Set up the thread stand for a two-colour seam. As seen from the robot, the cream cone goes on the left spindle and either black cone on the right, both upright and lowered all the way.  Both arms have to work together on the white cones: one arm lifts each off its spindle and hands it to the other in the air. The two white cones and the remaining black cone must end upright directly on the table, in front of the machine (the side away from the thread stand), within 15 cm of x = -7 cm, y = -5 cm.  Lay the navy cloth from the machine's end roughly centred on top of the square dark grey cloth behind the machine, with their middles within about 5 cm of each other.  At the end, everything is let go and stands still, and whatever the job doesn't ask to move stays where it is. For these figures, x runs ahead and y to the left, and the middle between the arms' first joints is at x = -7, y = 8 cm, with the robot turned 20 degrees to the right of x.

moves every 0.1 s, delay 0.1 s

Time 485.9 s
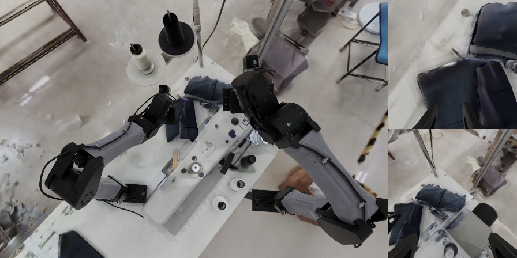C575 R535649320493571570600500510089 L472711327520581555598488482033

L489500497505500511500
L488502496504500511500
L490503495503500509500
L492501497502499507500
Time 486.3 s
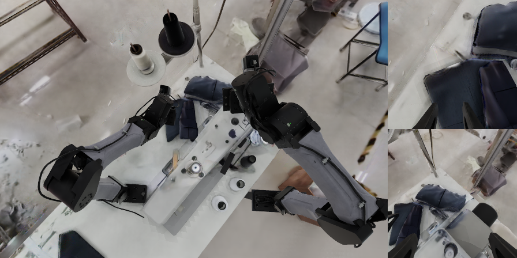C575 R535649320493571570600500510089 L471711326515580558598496480033

L493501497502499505500
L495501497501499504500
L495501497501499504500
L495501497501499504500
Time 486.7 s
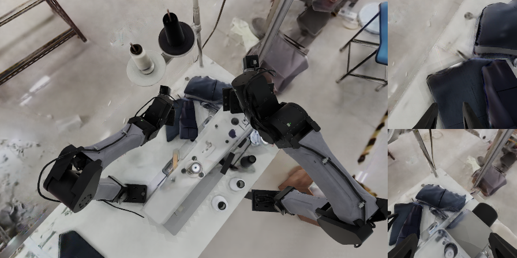C575 R535649320493571570600500510089 L470711327514580559598498480033

L496502497500499503500
L496502497
L497502498
L499502498
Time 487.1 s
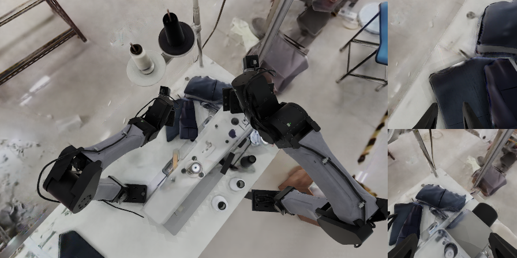C575 R535649320493571570600500510089 L469711326512580559598500480033

L500501499
hold
hold
hold
L506497498498499500516
